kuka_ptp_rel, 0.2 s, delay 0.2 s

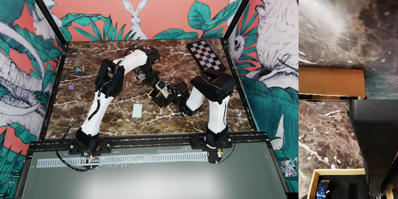R joints 36 113 21 65 -16 -7, 286 -46 19, 55 71 -45, 79 -61 0, 75. L joints -38 141 118 -69 28 -91, 318 -44 34, -32 -36 -88, 80 -60 -4, 8. Camera -182 27 844, 47 -3 -88, -5 -100 1

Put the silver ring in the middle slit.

R: GRIP(73.0)
L: PTP_REL {A1 0.77, A2 -1.65, A3 -0.34, A4 -0.68, A5 0.07, A6 0.86}
L: GRIP(2.5)
